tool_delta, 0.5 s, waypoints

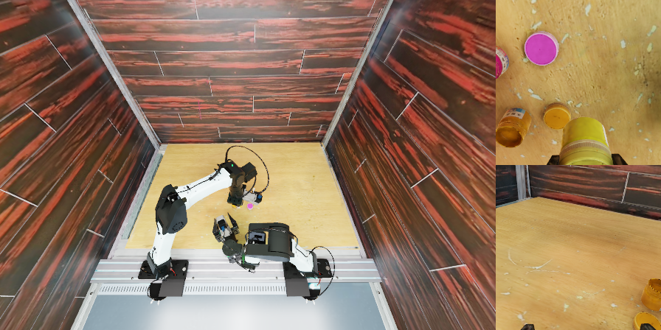R -122 794 309, -38 6 92, 92 -11 39, 62. L -48 774 380, 4 100 -2, -22 -1 -98, 31. Camera 884, 0 79 62, 100 0 0

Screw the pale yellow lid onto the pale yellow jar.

R496499501499500498501 L572529529500494494487
